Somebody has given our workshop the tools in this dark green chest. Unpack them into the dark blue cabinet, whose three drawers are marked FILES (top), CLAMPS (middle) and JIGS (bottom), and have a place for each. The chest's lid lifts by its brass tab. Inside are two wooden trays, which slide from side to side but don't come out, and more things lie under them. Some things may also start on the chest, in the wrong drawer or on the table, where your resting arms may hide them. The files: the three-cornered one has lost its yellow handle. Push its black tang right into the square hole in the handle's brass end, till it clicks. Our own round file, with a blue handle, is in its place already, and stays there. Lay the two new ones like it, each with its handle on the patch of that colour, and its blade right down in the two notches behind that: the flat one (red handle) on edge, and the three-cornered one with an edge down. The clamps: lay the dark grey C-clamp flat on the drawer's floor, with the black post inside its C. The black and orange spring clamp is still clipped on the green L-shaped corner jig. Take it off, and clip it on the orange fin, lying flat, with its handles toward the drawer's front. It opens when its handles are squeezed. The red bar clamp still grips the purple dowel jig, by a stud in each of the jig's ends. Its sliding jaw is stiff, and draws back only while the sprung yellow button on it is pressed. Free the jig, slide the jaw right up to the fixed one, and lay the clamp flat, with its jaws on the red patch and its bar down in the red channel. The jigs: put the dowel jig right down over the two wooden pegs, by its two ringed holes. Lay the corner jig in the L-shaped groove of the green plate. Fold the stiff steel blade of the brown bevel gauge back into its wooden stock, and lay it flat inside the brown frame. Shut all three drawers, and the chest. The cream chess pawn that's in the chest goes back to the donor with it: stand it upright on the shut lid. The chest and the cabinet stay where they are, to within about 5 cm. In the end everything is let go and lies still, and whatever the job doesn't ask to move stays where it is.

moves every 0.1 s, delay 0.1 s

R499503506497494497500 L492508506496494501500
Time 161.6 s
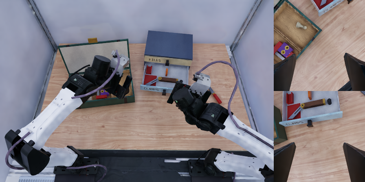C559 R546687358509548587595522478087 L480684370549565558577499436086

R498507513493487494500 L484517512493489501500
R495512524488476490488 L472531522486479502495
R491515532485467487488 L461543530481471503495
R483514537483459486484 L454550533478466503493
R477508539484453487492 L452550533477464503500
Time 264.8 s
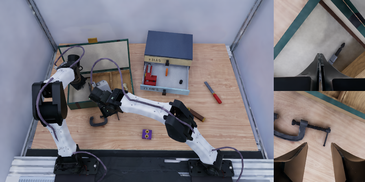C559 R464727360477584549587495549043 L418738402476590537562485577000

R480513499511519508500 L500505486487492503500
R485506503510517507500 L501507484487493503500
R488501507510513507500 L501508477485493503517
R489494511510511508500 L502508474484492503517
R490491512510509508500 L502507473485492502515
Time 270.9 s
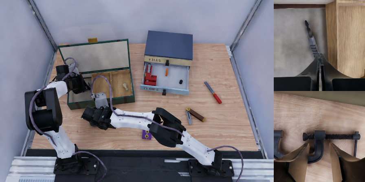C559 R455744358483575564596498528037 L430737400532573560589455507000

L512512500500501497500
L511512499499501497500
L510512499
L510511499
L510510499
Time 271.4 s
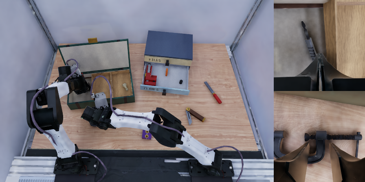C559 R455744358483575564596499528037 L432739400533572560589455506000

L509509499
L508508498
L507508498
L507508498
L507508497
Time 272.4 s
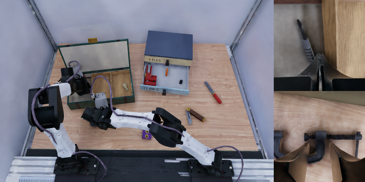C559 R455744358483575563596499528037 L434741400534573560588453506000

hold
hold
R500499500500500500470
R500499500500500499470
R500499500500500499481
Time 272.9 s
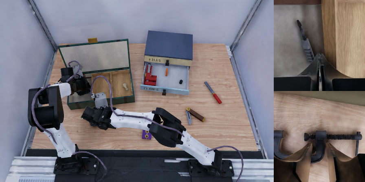C559 R455744358483575563596499528022 L434741400534572560588453506000

R501499501500499499492
R500499501500499499492
R500499500500499499492
R500488499 L498500500
R500478500 L495499500500499500500
R507457505499498498490 L490499500500498500500
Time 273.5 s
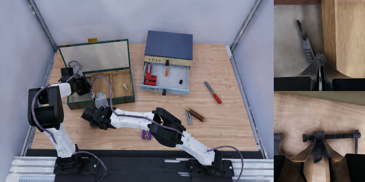C559 R455744357484576563596498528017 L434741400534572560588453506000

R511436510499497499490 L487499500500496500500
R517418515499495499490 L483499500500495500500
R524404521498495499490 L479500501500494501500
R532396526498493500490 L478500501500494503500
R538394526498491500490 L477500501499494506500
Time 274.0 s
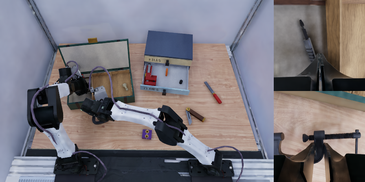C559 R460730359488581557594491533017 L432741400535572560587451507000

R552411526498485500490 L478500500498495509500
R561428526497480500490 L478500500497495512500
R568450528497474502490 L478500500497495512500
R566463533498471505490 L478499500497495513500
R560474537500468509490 L480495499497496514500
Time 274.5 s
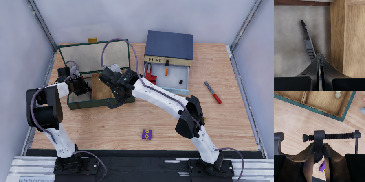C559 R484707370484586547588491547017 L431741400533572560588453509000

R551479540502465513490 L481491499496496515500
R546480540503463515490 L482483499495497518500
R545479539504462515490 L486475500495498520500
R545477539504461515490 L487473500495498522514
R547478536504460515490 L487472500495498523509
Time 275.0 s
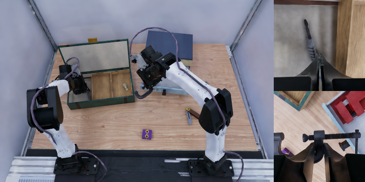C559 R513706384467589531570501572017 L428740399523579556593464512000

R550479532503460514490 L484478498495497522514
R550482532503460514490 L481483496495497522505
R550492530502462514490 L481486495495497521512
R552500525502464513490 L481485496496497520508
R553502521505469516490 L483484499498497518509
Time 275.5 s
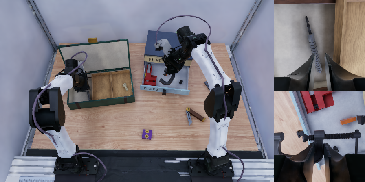C559 R539702402449584518540505592017 L428737398508586550598483513019

R552501519508474519490 L484484501499497516505
R531509508505481517490 L484485501500497513505
R510518501501486514490 L485485502500498511500
R490525494497489511490 L487485503501498510500
R478528493495492510490 L488485504501498508500
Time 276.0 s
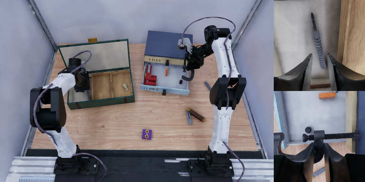C559 R561708410440579510521504598017 L426736397499588547599493514027

R480527496494495509490 L489485504502498507500
R485526498494497508490 L490486505502498507500
R488519502497498507490 L491488504502499506500
R489513502499499507490 L494490502502499504500
R489505501500499507490 L497493501
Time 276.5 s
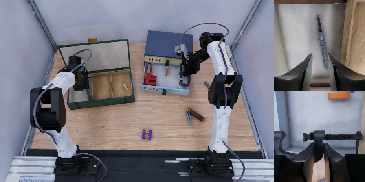C559 R559718408438578501516511598016 L424734398494588547599499515027

R489501501500499507490 L499495500
R489497501501499507490 L500498501
R489497501501499507490
R489497501501499507490
R489497500500499507490
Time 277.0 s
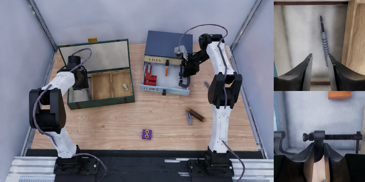C559 R559719408438578501516512598016 L423732398492587548599500516027

R489497499500499507490
R491497499500499506490
R493498499500499504490
R496498500
R498498500
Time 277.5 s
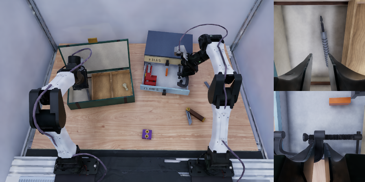C559 R556719408434575500515512598016 L423732398492587548599500516027

hold
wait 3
R501501501499501500490 L502503501501499498500
R500503501 L503504501501497495500
R500506502498501500490 L506508502502495492500
R499509502496501500490 L508512501503493488500
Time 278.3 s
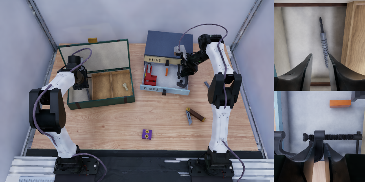C559 R556719408433574500514512598016 L424732399493587549599499516027

R499510503496501500490 L507514499502492489500
R498509504497501500490 L506515496501493490500
R499504502497501500490 L502511497500494493500
R499500502 L500509497500496495500
R499499502 L498508496499496496500
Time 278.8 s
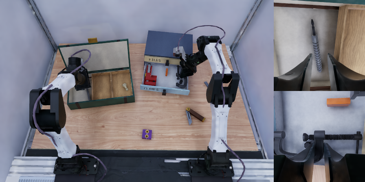C559 R555723410433574499514514598016 L427734400499585552597489520027

R500500499 L497509495498497497500
R500500498497501500490 L496511493498497498500
R500499498 L496513493498497499500
R500499498 L496515494498497500500
R500499497 L498515496498498501500
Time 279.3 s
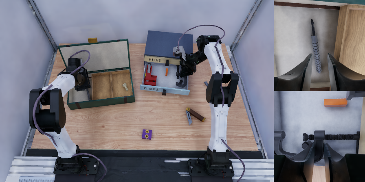C559 R555723411433574499514514598016 L427735399499585552597487521027

R500499497 L497516498498498502500
R500499498 L498519497497498502500
L498518496497498502500
L497519494496498503500
L496518494496498504500
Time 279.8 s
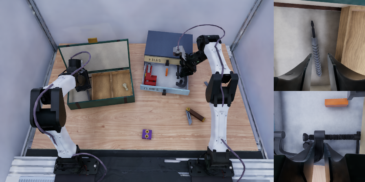C559 R555723411433574498514515598016 L427737400499585553597487522027

L496517495497498504500
L497518494496499505500
L498517494496499504500
L498516495496499504500
L498515495497499504500
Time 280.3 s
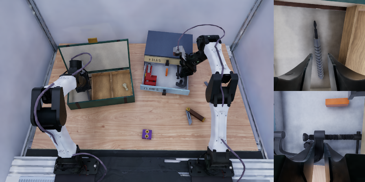C559 R555723410433574498515516598016 L426739400497585552597490523027

L498513495497499504500
L499512494497499503500
L499512494497500503500
L498512494497500503500
L499511494497500502500
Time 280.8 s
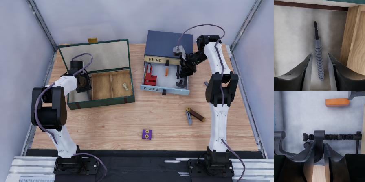C559 R555723410433574498515516598016 L426740400495585552597492523027

L499508496
L501504497
L502502498
L502502498
L503501498
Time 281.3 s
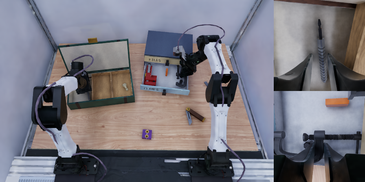C559 R555723410433574498515516598016 L425742399493586550597494524027

L502501499
L502501498
L502501499
L502501499
L502501499
L501501499
L501501499
L501501499
L501501499
hold
L501501499499500500473
L501501499499500500473
L500500499500500500484
L499499499500499499489
L499499499500499499489
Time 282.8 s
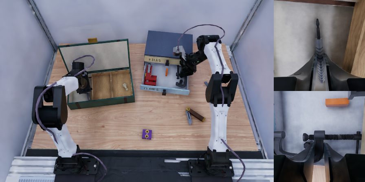C559 R555723410433574498515516598016 L425742399493586550597495523012

L499499499500499499489
R500501501 L498494499501499499490
R500502501 L498489499503499499490
R500503502501500499490 L496477499506499499490
R501504503 L495464499510499499490
R501506502502499499490 L493450501511499500490
R501507501 L491437506514499501490
R501509501502499498490 L490432509512498501490
R501507501503499498490 L490431510509498501490
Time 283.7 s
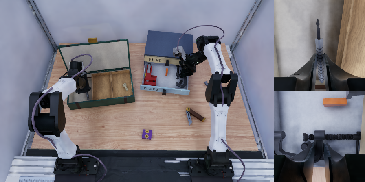C559 R555724411433574498515515598016 L427734396495584554597492522012

R501506501504499498490 L498435504506497501490
R502502502505499498490 L507441493503496501490
R502497503507499498490 L525457471498493500490
R502496502507499498490 L540468457496491499490
R502497501507499498490 L549476449496489501490
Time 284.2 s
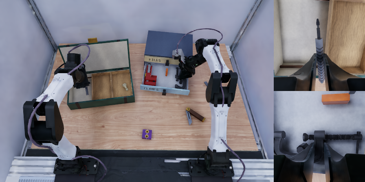C559 R555729411433574499515515598017 L432719392496585553597490522012

R502498501507500497490 L547482445497486503490
R502499501506500497490 L543489443498484506490
R502500501506500497490 L539492443500482507490
R502501501505500497490 L538493445501481508490
R502501501505500497490 L536492447503481509490
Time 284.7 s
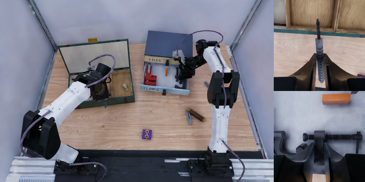C559 R555730411433574502514510598017 L458716370494589545597494525012

R502502501504500497490 L522508463505482508490
R502502501503500497490 L510523480506483506490
R502503501503499497490 L496532499507484504490
R502502501502499497490 L490535507507487504490
R502502501502500497490 L495523514510492502490
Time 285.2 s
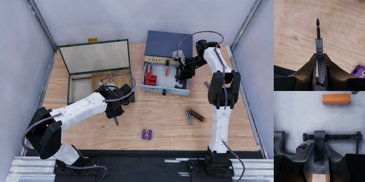C559 R555729411433574504515508599017 L468725353482590539593504535012

R502502501502500497490 L500513518511495500490
R502502500502500497490 L501502518511496499490
R502502501502499497490 L500497517510497500490
R502502501502499497490 L498497515509497501490
R502502501501500497490 L496500513508497502490
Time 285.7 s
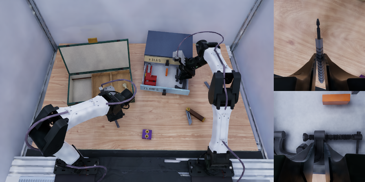C559 R555729411433574504515507599017 L468732353481590540592502539012

R502502501501500497490 L495506512508497502490
R502502501 L495511511507497503490
R502502501 L496512512507497502490
R502502501 L497510513508497502490
R502502500 L498506514508497501490
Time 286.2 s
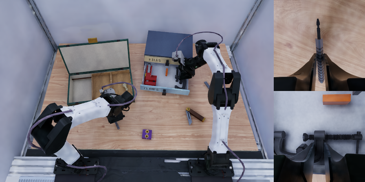C559 R555730411434575505514506599017 L468737353481590540592503539012

R502502500 L498503514508497501490
R502502501 L498499514508498502490
R502502500 L497497513508498502490
R502502500 L496495512508498502490
R502502500 L495495512507498502490
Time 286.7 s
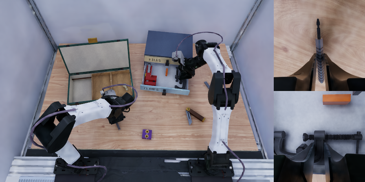C559 R555730411434575505514506599017 L468740354481590540592502539012

R502502500 L495494511507498503490
R502502500 L495494512507498503490
R502502500 L495494510507498502490
R502502500 L497495508505498502490
R502502500 L498496506504498501490
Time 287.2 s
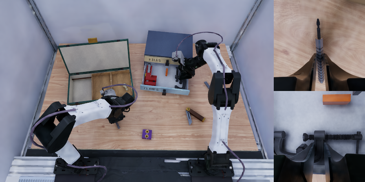C559 R555730411434575505514506599017 L467740355479588544592502540012

R501501500 L499497503
L500497502
L501498501
L501498500
L502498500
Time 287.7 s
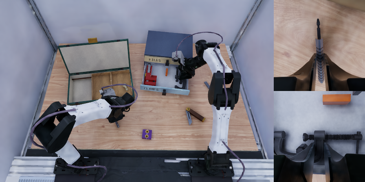C559 R555730411434575505514506599017 L467739356477586546591502541012

L502498500
L501498500
L501498500
L501498500
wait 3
R500501500500500500514
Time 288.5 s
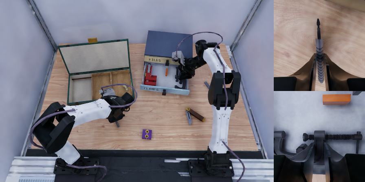C559 R555730411435575505514506599016 L467739357478586546591501542012

R500501500500500500506
hold
R498500499
R498500497
R498500497
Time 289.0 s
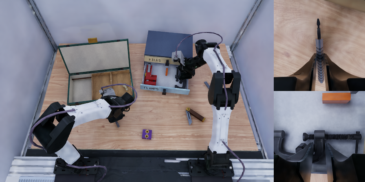C559 R556730412436576506515504599022 L467739357478586546591501542012

R499500497
R498496497499499501500 L501502499
R498492497500499501500 L501504499499501500490
R498479498503499501500 L501507499500502499490
R499466498507500501500 L501510499
R499461499508500502500 L501513499
R498455499509500502500 L499515497499503500490
R497457500509500502500 L498515496499503501490
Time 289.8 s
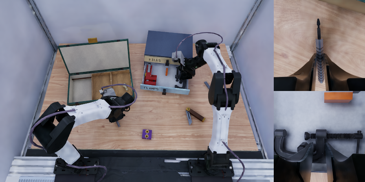C559 R556729411436577506514504599022 L467739357479585548591499541012

R497463500508500502500 L498515496499503501490
R497461499506500502500 L498513496
R497458499505500502500 L498512496
R515456491502510499505 L498511495
R532454484499519495505 L498511495498502501490
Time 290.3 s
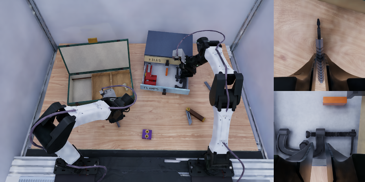C559 R556724411436577509514500599022 L468741357480585549592498540012

R551461473496531492510 L498510495498501501523
R565466470494538490507 L499507497498501501523
R570478471494543489509 L501503498499501500521
R569489475495544489505 L501501499
R566503476496544489507
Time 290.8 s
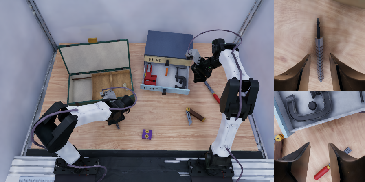C559 R575718399452585520548507587035 L467743356480586548592500539033

R565510478497544489500
R565513482499543489506 L499493499502500498500
R565514485501543489500 L499486499504500496500
R551514492503534491500 L500472500508500492500
R537513499505525492500 L502459502511499488500
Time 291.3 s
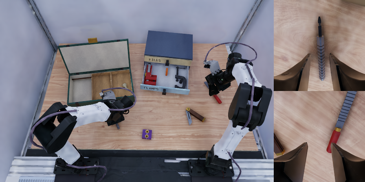C559 R599731386476594524585508552043 L467742356481586548592498538033

R520506509508514494500 L502444504505500495489
R511503513509508496500 L500438504496500505489
R507498514509505498500 L500450524490506511483
R505496513508504499500 L499464542488512513491
R505493512507504499500 L492488554488517514489
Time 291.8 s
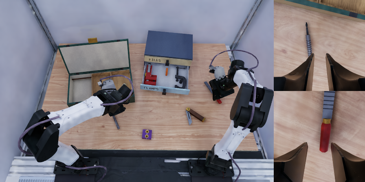C559 R605738384485595527592503540043 L471722362488584554593491535018

R504492510506503499500 L491499561489520513494
R504491508505503500500 L498500566491523509493
R503491507505503500500 L504497571494525506500
R502491506504503500500 L505503561496522505492
R502491506504503500500 L504511548497518506500
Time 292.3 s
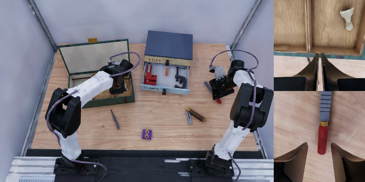C559 R605738385485594529592502539043 L470723387486588545599508515002

R502491506504502500500 L502517526498512506500
R502492505504501500500 L502518517500507505500
R502492504504501500500 L500513512502503504500
R501492503503500500500 L500509511504501503500
R500493502 L498508509504499503500
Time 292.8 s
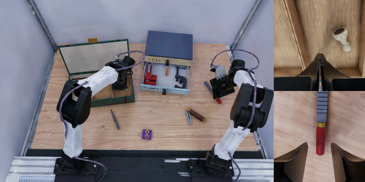C559 R606738386486594532593501537043 L471731394486590542599515501000

R498497501 L497508507503499503500
L497504506503499503500
R498501500 L497501506503499502500
L497500506503499502500
L497499505503499502500
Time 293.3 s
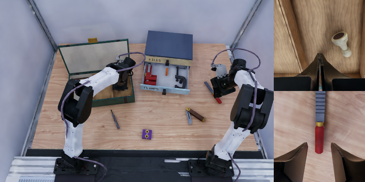C559 R606736387487593533593500537043 L472734395485589543599516501000

L497499505503498502500
L497499504502498502500
L497499504502499502500
L498499503
L499499502
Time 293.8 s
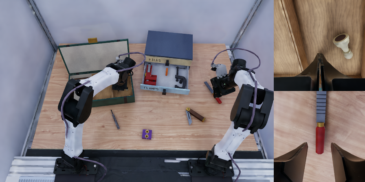C559 R606736387486593534593500537043 L471734396484588544598517501000

hold
hold
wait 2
R500502500499501500500 L497500500500499499500
R500504501 L493500499500498499500
R501507502499502500500 L485500498500496500500
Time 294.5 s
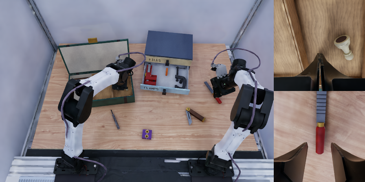C559 R606736387486593534593500537043 L471734396483588545598518502000

R501510503499503500500 L477499497500495500500
R501514503499503500500 L469496498500494499500
R501517503499503500500 L459494498501492499500
R501519502 L450494496500490499500
R501520501 L448494495500491499500
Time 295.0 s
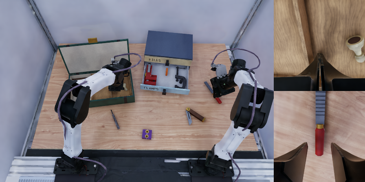C559 R606737387486593534593501536043 L464735395481588544598518507000

R500520499 L450494494500492499500
R500519499 L454494494500493499500
R500517499 L465494496500495499500
R500515500499502499496 L471494496501496499500
R500514500 L475494497501497499500
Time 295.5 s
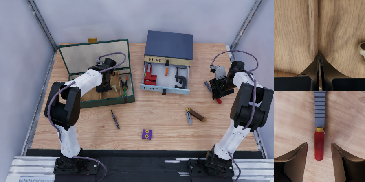C559 R606741387486593534593501536043 L448735393476588541597519517000

R500514499 L475494497501497499500
R501513498 L478494497500497499500
R501513498 L481494497500497499500
R501513498 L483494498
R501513498 L483494497501498498500
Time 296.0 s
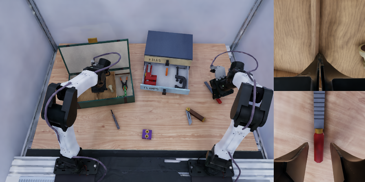C559 R606741388487593535593500536040 L442735393475588540596519520000

R501512498 L483494497501498498500
R501511497 L484494498501497498500
R501506498 L485494498
R502501500 L486494498
R502499501 L486494497
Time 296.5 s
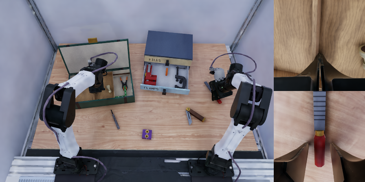C559 R606745387487593533594501534040 L439735393474588540596518521000

L488494498
L491494498
L492494498
L492494498
L492494498
